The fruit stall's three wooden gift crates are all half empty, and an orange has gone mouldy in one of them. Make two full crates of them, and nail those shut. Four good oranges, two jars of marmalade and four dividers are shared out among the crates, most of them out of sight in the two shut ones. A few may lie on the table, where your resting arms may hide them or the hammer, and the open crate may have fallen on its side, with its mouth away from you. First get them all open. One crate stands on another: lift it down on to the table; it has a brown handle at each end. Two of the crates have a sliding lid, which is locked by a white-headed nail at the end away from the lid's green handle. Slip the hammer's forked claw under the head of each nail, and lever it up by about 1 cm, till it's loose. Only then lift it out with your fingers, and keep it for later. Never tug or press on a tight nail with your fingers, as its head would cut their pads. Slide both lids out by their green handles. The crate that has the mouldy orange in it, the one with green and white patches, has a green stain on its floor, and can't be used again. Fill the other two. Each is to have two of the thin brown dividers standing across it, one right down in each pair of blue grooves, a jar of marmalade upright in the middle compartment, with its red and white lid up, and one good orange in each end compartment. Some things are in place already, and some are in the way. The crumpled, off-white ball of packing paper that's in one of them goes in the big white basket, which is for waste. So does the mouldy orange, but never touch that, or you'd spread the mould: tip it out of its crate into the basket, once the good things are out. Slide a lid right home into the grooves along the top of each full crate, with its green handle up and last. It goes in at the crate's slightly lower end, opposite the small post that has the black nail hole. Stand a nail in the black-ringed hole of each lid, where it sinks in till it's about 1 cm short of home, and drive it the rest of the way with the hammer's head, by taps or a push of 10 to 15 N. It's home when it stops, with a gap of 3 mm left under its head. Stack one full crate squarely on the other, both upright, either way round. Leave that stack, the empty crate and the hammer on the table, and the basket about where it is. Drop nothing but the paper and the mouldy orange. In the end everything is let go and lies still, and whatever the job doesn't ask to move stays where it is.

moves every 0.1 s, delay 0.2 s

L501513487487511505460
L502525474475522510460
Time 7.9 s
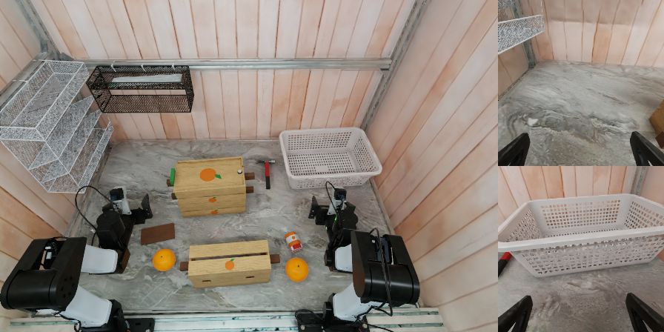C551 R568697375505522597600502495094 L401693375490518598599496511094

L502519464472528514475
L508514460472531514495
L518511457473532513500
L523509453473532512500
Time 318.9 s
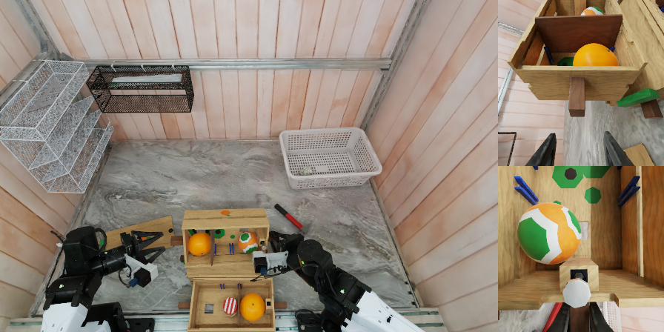C551 R517682334444537574503411546016 L442676324582529550497588453043

hold
hold
hold
hold
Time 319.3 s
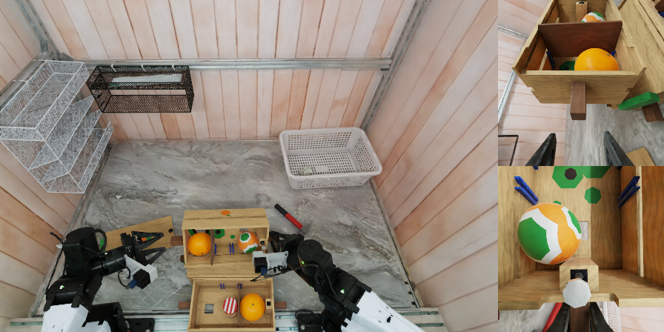C551 R517682334444537574503411546016 L443675324583528549498588453043

L503500505
L506499509500498501500
L510500510
L511503511499497501500
L510504511499496501500
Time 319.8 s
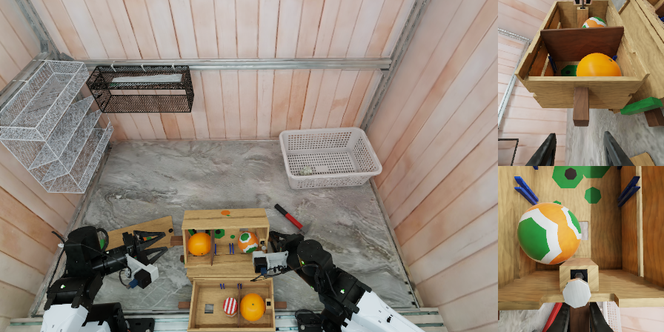C551 R517682334444537574503411546016 L446674324584527547497589454043

L509504511499495501500
L506503511500495501500
L504502510500495501500
L504502510500495501500
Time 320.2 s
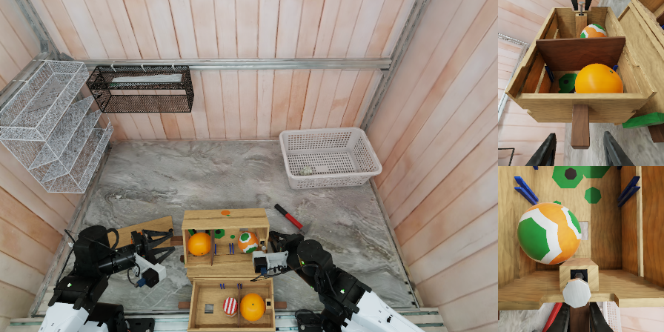C551 R517682334444537574503411546016 L450675324585527545497588453043

L505503509500495501500
L505503508500496501500
L503504508500496501500
L503503507501496501500
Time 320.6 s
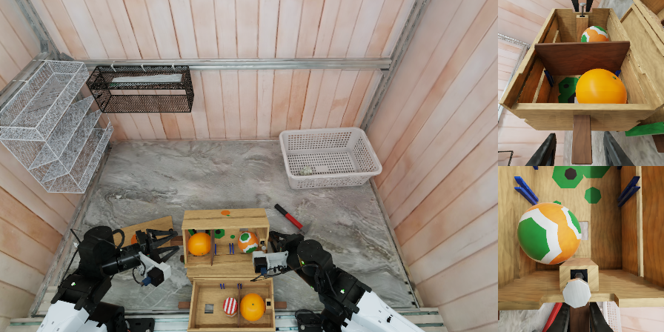C551 R517682334444537574503411546016 L453675325585527545497588452043

L501503507501497502500
L500502506501497502500
L498501507501496501500
L498500506501497501500
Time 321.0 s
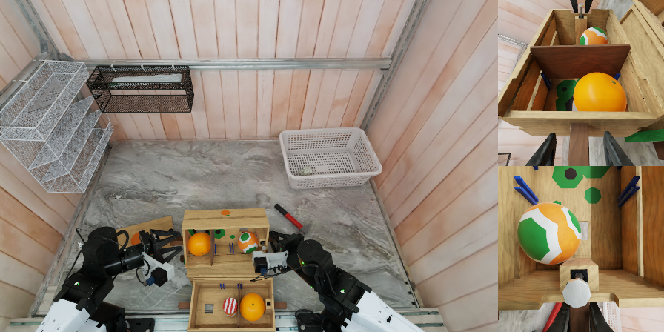C551 R517682334444537574503411546016 L454676325585528545497587451043

L498500506501497501500
L498500505501497501500
L499500504
L499500503
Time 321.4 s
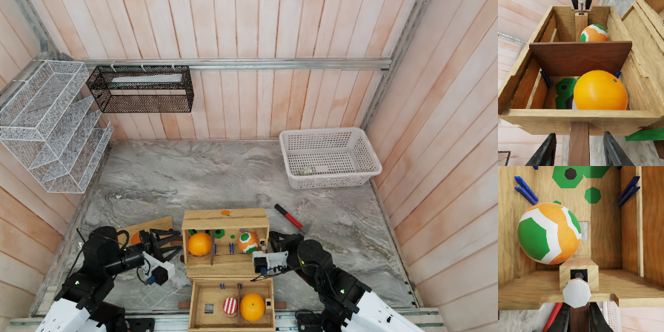C551 R517682334444537574503411546016 L454676326584528547498587452043

hold
hold
hold
hold
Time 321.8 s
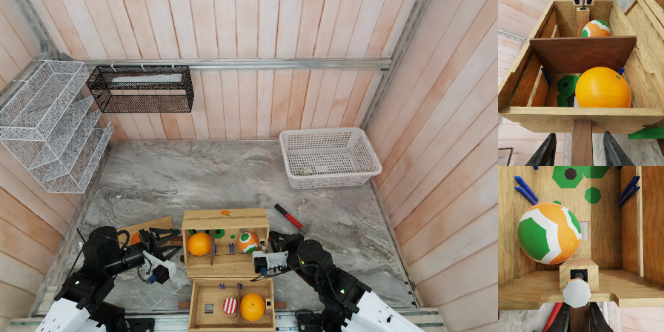C551 R517682334444537574503411546016 L453676327583528548498588452043

hold
L500500500500500500460
L500500500500500500460
L500500500500500500479
L500499500500500500485
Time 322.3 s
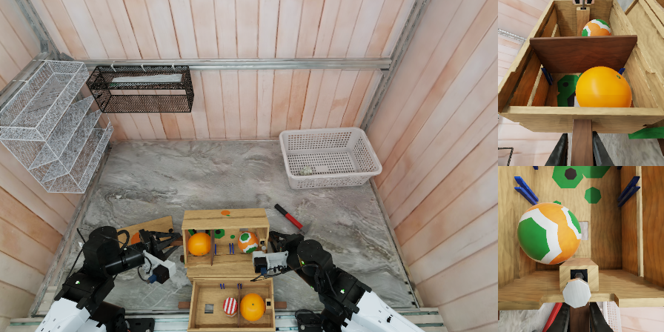C551 R517682334444537574503411546016 L453676327583528548498588452016

L500499500500500500484
L500500500500500500484
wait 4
R501495499498500499490 L500493500498500500490
R501489498496499498490 L500487500496501500490
R500481498494499498490 L500479500495501500490
R498474498495498498490 L500471500495501499490
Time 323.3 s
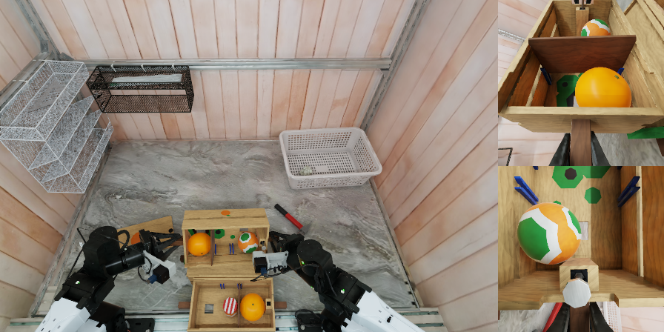C551 R517682334444538574503412548016 L454676326583529547497587450016

R495467502496497499490 L500464503498502499490
R494462505498496499490 L500460506499502498490
R493467511495496499490 L498466513497502498490
R492475516493497499490 L497474518494502498490
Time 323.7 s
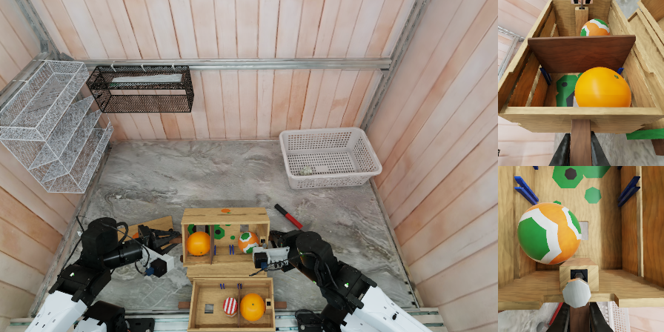C551 R517677333445547569502418557016 L454670327584534543498581441016

R491483519491497499490 L496482522492502498490
R491488520490497499490 L496487523492502498490
R492488521491497499490 L496489523492501498490
R492487522491497499490 L495490524491501498490
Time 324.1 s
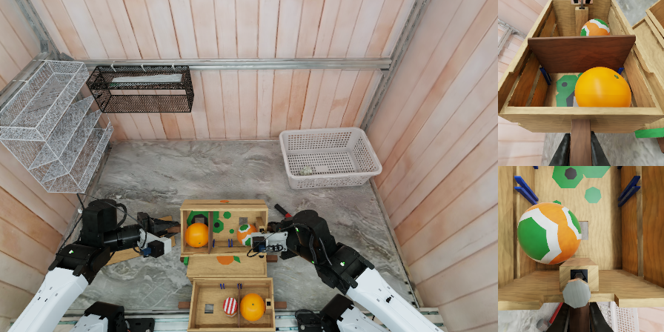C551 R517675338447559561501429570016 L452668334584539536498570428016

R492488523491497498490 L495489525492501498490
R492488524492497498490 L495489526493501497490
R492491525491497499490 L494491526492501497490
R492494525490497499490 L494493527491501497490
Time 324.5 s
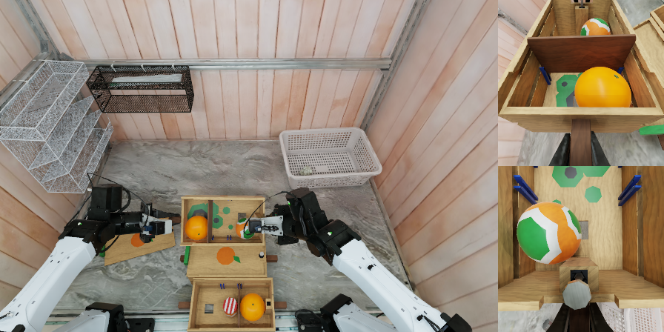C551 R515676345449570550500442582016 L451670341585544529500556417016

R492495526490497499490 L494494528490502497490
R491496525489497499490 L494496528490502497490
R492498525489497499490 L494498527490501497490
R492500525488497499490 L494500527489501497490
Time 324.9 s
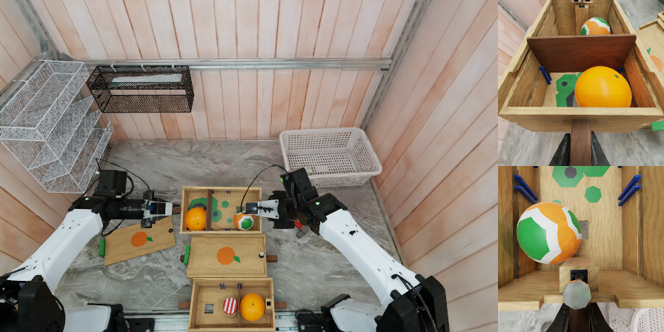C551 R513678353451578538499456590016 L449673350586546522500542409016

R492503526488498499490 L493502528489501497490
R491505527487498499490 L493505530488501497490
R492509528487498499490 L493509529488501497490
R492512527487498500490 L493512529488501497490
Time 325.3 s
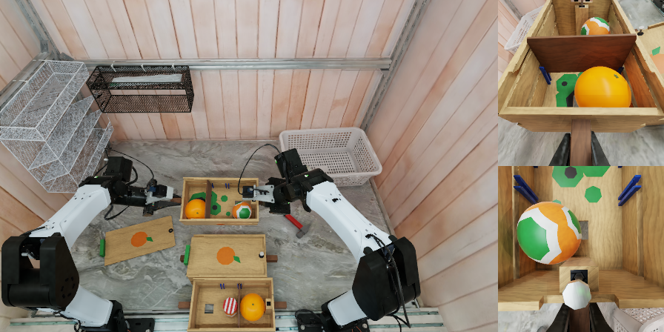C551 R512681362453584526499470596016 L447677360587547515501528404016

R492514526488499500490 L493514528488501497490
R492515525488499500490 L494515527489501497490
R492515524489499500490 L494515526489501497490
R492516523489499500490 L494516524490501497490
